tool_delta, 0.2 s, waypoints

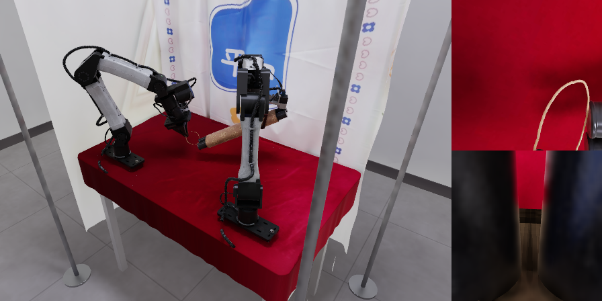R 140 598 1155, 30 95 9, -5 11 -99, 64. L -163 686 1207, 34 93 11, 94 -32 -15, 2. Camera 788, 0 54 84, 100 0 0

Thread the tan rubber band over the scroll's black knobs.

R510489484507506506459 L505507492493505498498
